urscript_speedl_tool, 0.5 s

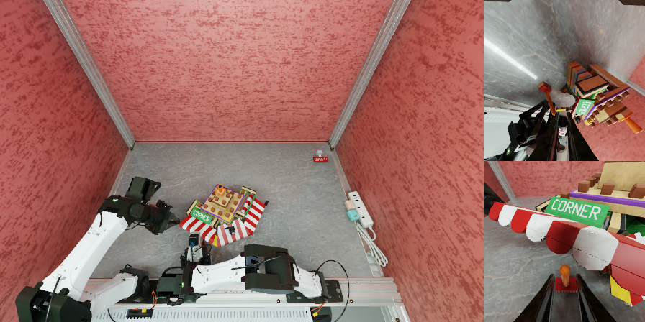R -152 819 269, -7 40 91, 100 1 7, 31. L -230 742 323, 47 86 20, 41 -42 81, 11. Camera 893, 1 77 63, 100 -1 0

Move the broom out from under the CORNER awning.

speedl(in_tool([0.002, 0.001, 0.002, 0.00, 0.00, 0.00]), a=5) # right
rq_move(167) # right
speedl(in_tool([0.000, 0.000, 0.000, 0.00, 0.00, 0.00]), a=5) # left
rq_move(255) # left
